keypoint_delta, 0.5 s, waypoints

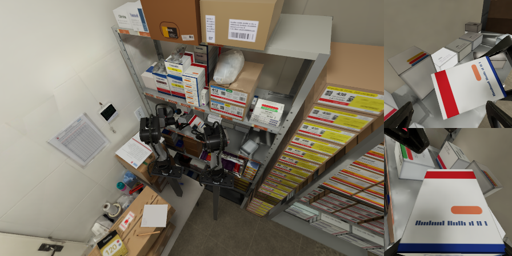R -34 968 747, -33 33 88, 68 -57 47, 86. L -140 912 799, 89 30 34, 32 13 -94, 92. Camera 1078, -8 78 61, 99 11 0

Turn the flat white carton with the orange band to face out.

R460503486548465553585500487 L491501497517422502499534491
